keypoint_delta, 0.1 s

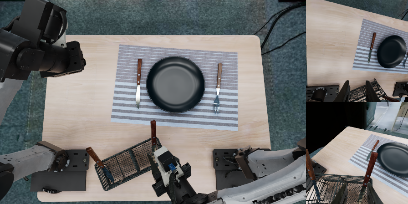R 16 647 -6, -49 45 75, 86 10 51, 31. L -184 587 221, 19 95 26, 96 -23 13, 26. Camera 858, 1 98 20, 100 -1 0

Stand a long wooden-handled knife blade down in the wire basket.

R515477486503500505512498506 L500500500504499501496501500
